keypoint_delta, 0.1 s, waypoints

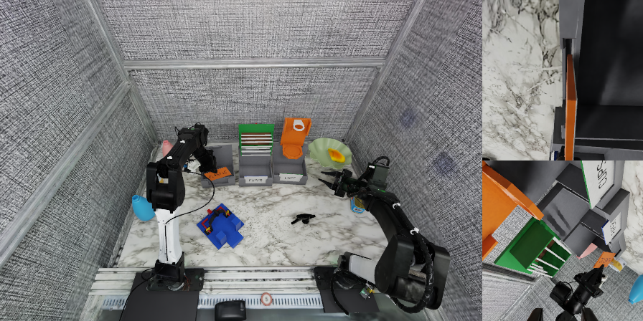R 320 653 481, -65 37 67, -33 65 -68, 24. L -132 731 579, 35 93 4, -10 0 99, 4. Camera 856, -1 75 66, 100 2 0

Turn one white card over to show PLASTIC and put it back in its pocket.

R501501501500497502497502495 L489506502495501494495501503
